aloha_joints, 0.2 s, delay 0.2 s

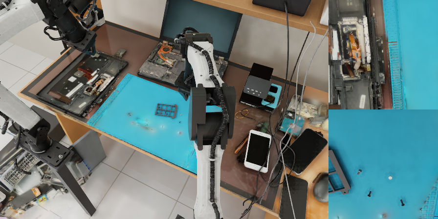R joints 33 130 123 -82 1 30, 373 -69 115, 3 0 -100, 5 -100 0, 22. L joints -9 79 86 -76 -2 -7, 288 272 245, 36 -2 -93, -3 -100 1, 17. Camera -178 -288 809, 53 31 -79, 51 -86 0
[-0.153, 1.374, 1.498, -1.329, -0.038, -0.120, 0.18, 0.584, 2.262, 2.155, -1.438, 0.014, 0.526, 0.24]

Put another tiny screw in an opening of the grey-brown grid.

[-0.147, 1.375, 1.495, -1.331, -0.055, -0.102, 0.19, 0.589, 2.273, 2.156, -1.462, 0.003, 0.540, 0.24]
